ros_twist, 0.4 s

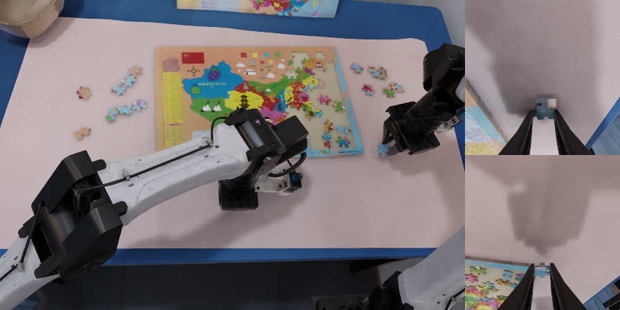R 330 -438 43, -1 1 -100, -97 -25 1, 25. L 234 -96 13, 0 1 -100, -100 0 0, 32. Camera 15 0 700, 41 -13 -90, -5 -99 12

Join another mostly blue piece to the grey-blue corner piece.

right_twist: {linear: {x: 0.000, y: 0.000, z: 0.000}, angular: {x: 0.00, y: 0.00, z: 0.00}}
right_gripper: {position: 0.019}
left_twist: {linear: {x: -0.002, y: -0.004, z: 0.000}, angular: {x: 0.00, y: 0.00, z: 0.00}}
left_gripper: {position: 0.026}
